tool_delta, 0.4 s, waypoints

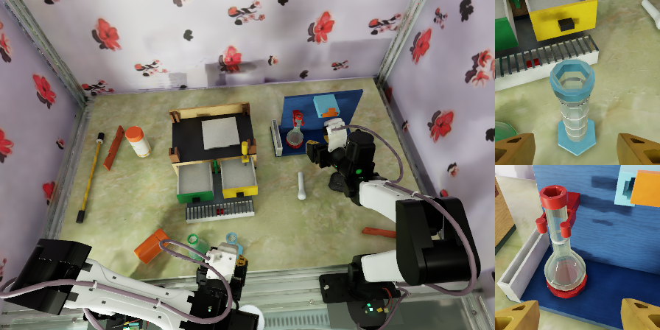R 198 716 519, -36 39 85, 92 1 39, 47. L -59 729 185, 19 50 84, 98 1 -22, 49. Camera 841, -2 85 52, 100 2 0

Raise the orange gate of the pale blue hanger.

R576534455468506511497 L501500499500500499501
